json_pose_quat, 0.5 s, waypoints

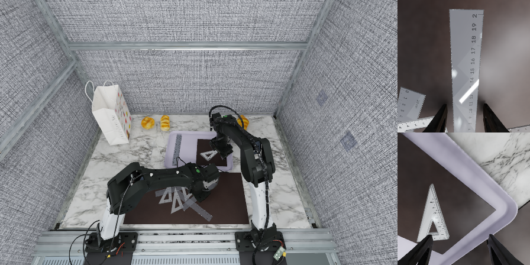R 395 -167 66, 0 0 -100, -81 -59 0, 69. L 196 -60 17, 8 -10 -99, -78 -62 0, 43. Camera -126 -52 876, 64 0 -77, -1 -100 0
{"right": {"position": [0.395, -0.167, 0.066], "rotation": [0.002, 0.891, -0.453, 0.001], "gripper": 0.069}, "left": {"position": [0.196, -0.060, 0.017], "rotation": [0.029, 0.898, -0.435, 0.057], "gripper": 0.043}}

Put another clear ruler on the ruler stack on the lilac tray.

{"right": {"rotation": [0.001, 0.892, -0.453, 0.000], "gripper": 0.070}, "left": {"position": [0.198, -0.062, 0.011], "rotation": [0.029, 0.898, -0.435, 0.058], "gripper": 0.017}}
